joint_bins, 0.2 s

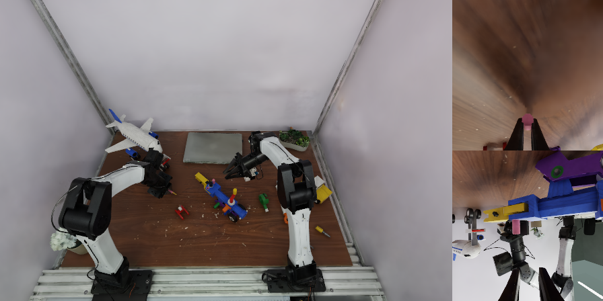R joints 13 126 104 -74 -62 85, 363 -66 144, -25 84 -49, -96 -27 3, 21. L joints -12 105 65 -38 12 -73, 351 193 33, 18 -25 -95, 84 -47 28, 10. Camera -120 -53 896, 63 -1 -78, -1 -100 1

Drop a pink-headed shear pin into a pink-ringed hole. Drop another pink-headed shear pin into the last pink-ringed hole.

128 128 128 128 128 128 57 120 124 123 141 121 143 0
